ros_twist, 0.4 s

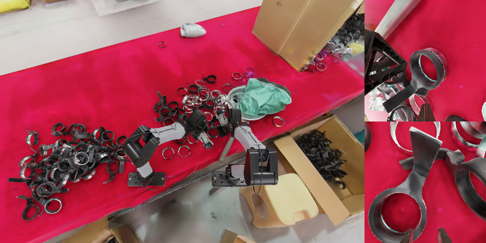R 277 -195 58, 42 17 -89, 39 -92 0, 27. L 250 -104 90, 26 -59 -76, -32 70 -65, 0. Camera -173 36 978, 48 0 -88, -1 -100 0

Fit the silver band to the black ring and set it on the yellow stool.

right_twist: {linear: {x: 0.011, y: 0.009, z: -0.027}, angular: {x: 0.01, y: 0.00, z: 0.00}}
right_gripper: {position: 0.026}
left_twist: {linear: {x: -0.002, y: -0.001, z: 0.000}, angular: {x: 0.00, y: 0.00, z: -0.01}}
left_gripper: {position: 0.000}
